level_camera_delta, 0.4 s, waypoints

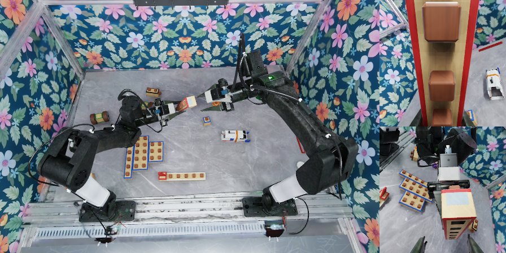R 50 560 426, -90 44 -2, -25 -48 84, 43. L -28 649 473, 94 3 33, 27 52 -81, 33. Camera 877, 1 86 51, 100 -1 0

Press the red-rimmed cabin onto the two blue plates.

R512488495502500501499 L477525494476481527467
